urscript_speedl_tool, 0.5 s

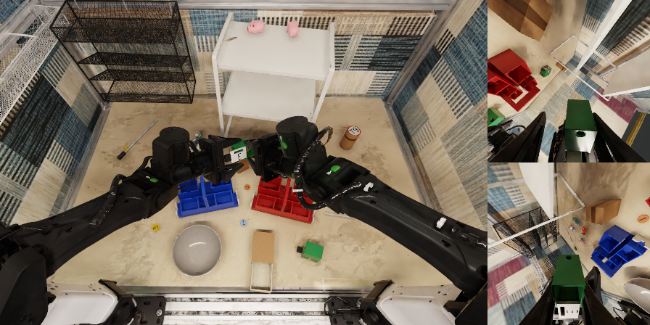R 9 510 345, -61 51 61, 10 81 -58, 34. L -23 534 352, 79 33 51, -7 -79 61, 62. Camera 744, -1 86 52, 100 1 0

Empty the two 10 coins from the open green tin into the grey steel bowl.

speedl(in_tool([0.001, 0.000, 0.000, 0.00, 0.00, 0.00]), a=5) # right
rq_move(194) # right
speedl(in_tool([0.001, 0.001, 0.000, 0.00, 0.01, 0.00]), a=5) # left
rq_move(189) # left
